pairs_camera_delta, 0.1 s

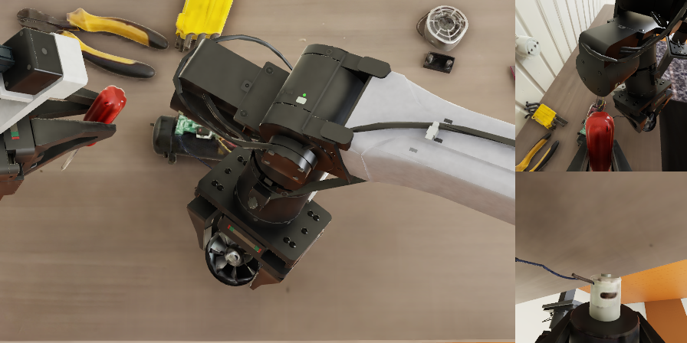R -20 77 803, -31 59 74, 78 61 -15, 53. L -124 -41 683, 85 -8 51, 25 93 -27, 19. Camera 869, -2 -30 -95

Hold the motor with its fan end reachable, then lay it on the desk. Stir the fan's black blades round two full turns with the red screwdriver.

R: position x=+31 y=-3 z=+16 rotation rx=+11.4 ry=+3.0 rz=-17.3 grip=-41 | L: position x=-21 y=+32 z=+54 rotation rx=-7.6 ry=-22.0 rz=+8.3 grip=-19
